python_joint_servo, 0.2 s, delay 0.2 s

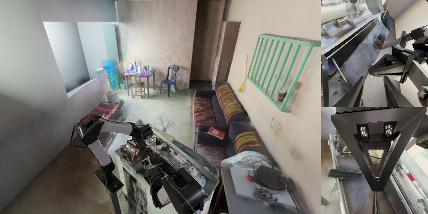R joints 73 108 38 54 25 -22, 200 106 90, 66 70 -27, 73 -50 47, 3. L joints -16 77 46 -45 48 25, 204 129 115, -5 -74 -67, -71 -44 55, 43. Camera -233 -323 855, 66 57 -49, 66 -75 0
right.servo_j([1.273, 1.893, 0.662, 0.942, 0.432, -0.388])
right.gripper.move(0.003)
left.servo_j([-0.274, 1.348, 0.806, -0.787, 0.832, 0.433])
left.gripper.move(0.043)

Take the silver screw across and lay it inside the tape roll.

right.servo_j([1.273, 1.893, 0.662, 0.942, 0.432, -0.386])
right.gripper.move(0.000)
left.servo_j([-0.283, 1.372, 0.790, -0.740, 0.813, 0.405])
left.gripper.move(0.042)
